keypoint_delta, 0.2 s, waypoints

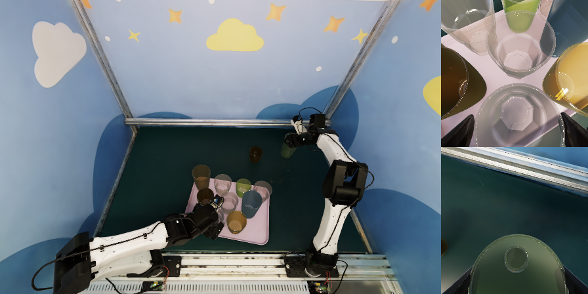R 395 747 672, -21 77 60, 94 0 33, 82. L -16 790 277, 41 76 50, 77 0 -64, 94. Camera 879, 1 77 64, 100 -2 0

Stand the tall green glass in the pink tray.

R501493500509499504485501497 L499496500497500501504500495
